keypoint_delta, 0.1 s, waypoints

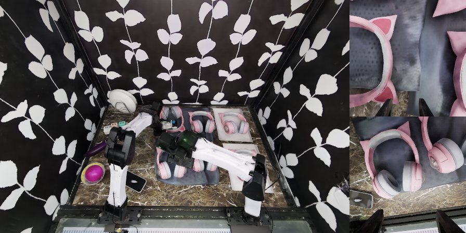R 38 703 308, -1 98 22, 96 7 -25, 69. L -53 821 548, 37 92 16, 10 14 -99, 37. Camera 897, 1 77 64, 100 -2 0

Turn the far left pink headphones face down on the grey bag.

R498502501498501500507499497 L509498513506499500504496509
